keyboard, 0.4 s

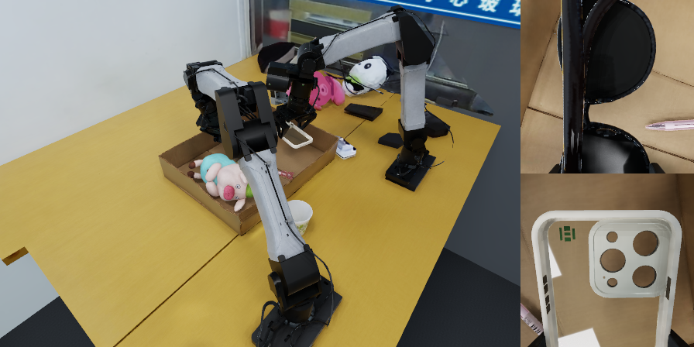R 99 546 829, -11 98 15, 84 1 54, 74. L -103 540 792, 20 91 36, 92 -4 -39, 54. Camera 651, 0 66 75, 100 -1 0

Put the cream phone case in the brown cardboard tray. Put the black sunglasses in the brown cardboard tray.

R> a1 f32 s4 q3 x7 L> d11 f37 w18 e1 x7
